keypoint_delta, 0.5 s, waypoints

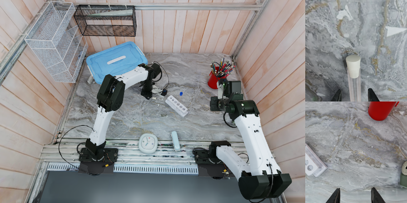R 306 693 411, 2 81 58, 100 0 -3, 39. L -37 856 560, 2 100 2, -24 2 -97, 32. Camera 880, -1 86 52, 100 1 0

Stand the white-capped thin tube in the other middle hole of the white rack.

R500500500496500500505500500 L502508503495499492498501501
